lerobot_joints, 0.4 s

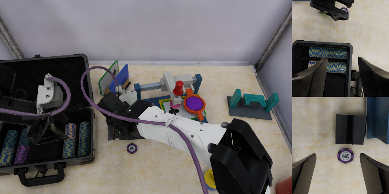R joints 52 124 100 -40 22 42, 341 56 70, 51 8 -86, 9 -100 -5, 73. L joints 5 84 78 -73 52 77, 286 218 218, 16 -78 -60, -98 -21 1, 52. Camera 8 5 719, 61 -2 -79, -1 -100 2
{"right_j1.pos": 51.5, "right_j2.pos": 124.1, "right_j3.pos": 99.5, "right_j4.pos": -40.4, "right_j5.pos": 21.7, "right_j6.pos": 41.9, "right_grip.pos": 84, "left_j1.pos": 4.9, "left_j2.pos": 84.1, "left_j3.pos": 77.5, "left_j4.pos": -73.0, "left_j5.pos": 52.5, "left_j6.pos": 77.5, "left_grip.pos": 60}

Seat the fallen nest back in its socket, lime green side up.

{"right_j1.pos": 51.4, "right_j2.pos": 124.3, "right_j3.pos": 97.8, "right_j4.pos": -40.0, "right_j5.pos": 23.5, "right_j6.pos": 42.7, "right_grip.pos": 85, "left_j1.pos": 4.7, "left_j2.pos": 84.4, "left_j3.pos": 77.5, "left_j4.pos": -72.6, "left_j5.pos": 52.2, "left_j6.pos": 77.0, "left_grip.pos": 59}
